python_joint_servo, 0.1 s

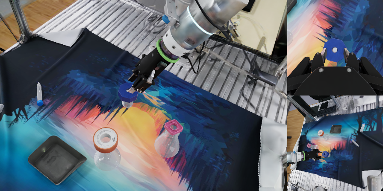R joints -35 -11 55 145 -66 46 134, 422 -12 122, 25 -44 -86, -86 -51 0, 46. Camera 909 243 782, -56 -24 -79, -50 86 9
arm.servo_j([-0.619, -0.193, 0.966, 2.533, -1.144, 0.809, 2.344])
arm.gripper.move(0.046)

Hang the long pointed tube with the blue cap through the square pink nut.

arm.servo_j([-0.625, -0.203, 0.963, 2.519, -1.140, 0.806, 2.346])
